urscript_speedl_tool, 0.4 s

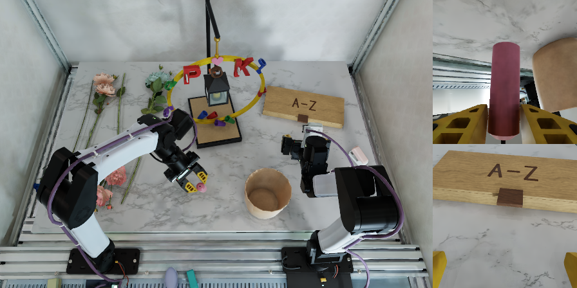R 299 892 536, 11 45 88, 99 -3 -10, 93. L -45 835 347, 54 76 -35, 73 -23 64, 23. Camera 950, 1 87 50, 100 -1 0

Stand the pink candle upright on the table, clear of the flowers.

speedl(in_tool([0.000, 0.000, 0.000, 0.00, 0.00, 0.00]), a=5) # right
rq_move(0) # right
speedl(in_tool([0.035, -0.002, 0.099, 0.07, -0.15, -0.27]), a=5) # left
rq_move(255) # left
